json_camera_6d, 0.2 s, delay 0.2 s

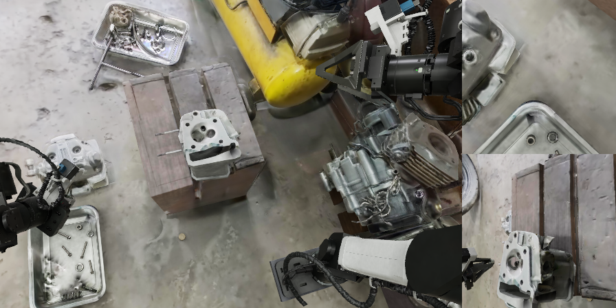R 173 -127 541, -78 -12 62, 62 5 79, 93. L -368 105 726, 12 -7 99, 83 56 -7, 16. Camera 1022, 13 -34 -93
{"right": {"position": [0.173, -0.127, 0.541], "rotation": [0.127, -0.991, -0.032, 0.615, 0.053, 0.786], "gripper": 0.093}, "left": {"position": [-0.368, 0.105, 0.726], "rotation": [0.551, -0.825, -0.125, 0.825, 0.561, -0.066], "gripper": 0.016}}

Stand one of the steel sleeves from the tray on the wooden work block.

{"right": {"position": [0.173, -0.127, 0.541], "rotation": [0.127, -0.991, -0.031, 0.615, 0.054, 0.786], "gripper": 0.094}, "left": {"position": [-0.299, 0.002, 0.678], "rotation": [0.504, -0.859, -0.093, 0.856, 0.511, -0.079], "gripper": 0.000}}
